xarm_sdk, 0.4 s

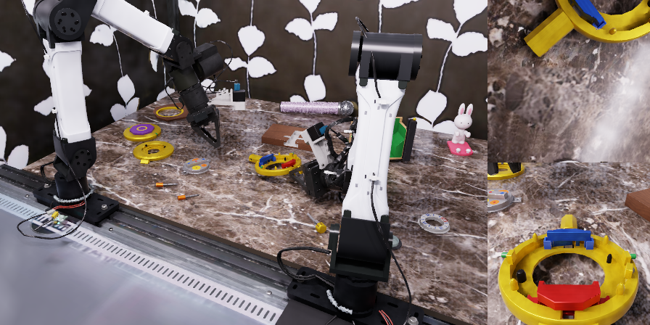R 299 -90 37, 32 90 -29, 94 -34 0, 35. L 287 126 73, 6 -44 -90, -85 -50 19, 28. Camera -500 -400 527, 76 44 -48, 49 -87 -1
right.set_servo_cartesian([298.7, -89.7, 37.3, -179.4, -72.9, 69.6])
right.set_gripper_position(312)
left.set_servo_cartesian([287.1, 126.3, 72.9, 168.2, -23.7, -54.6])
left.set_gripper_position(252)

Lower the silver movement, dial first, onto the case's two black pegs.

right.set_gripper_position(178)
left.set_servo_cartesian([269.4, 155.7, 65.6, 174.0, -9.4, -39.9])
